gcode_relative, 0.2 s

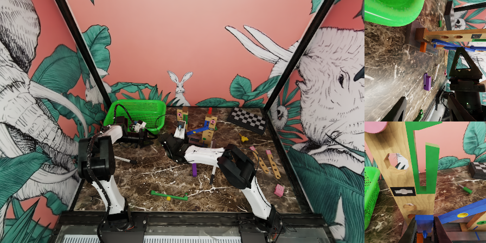R 421 47 146, 93 -25 -26, -26 -96 -3, 21. L 372 209 129, 19 -86 -47, 3 -47 88, 55. Camera -122 54 879, 64 0 -77, 1 -100 1

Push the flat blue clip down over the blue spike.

T1 G91 G1 X0.6 Y0.8 Z-0.5 A0.4 B0.1 C-0.4 S0.0
T2 G91 G1 X0.0 Y0.0 Z0.0 A0.0 B0.0 C0.0 S56.0
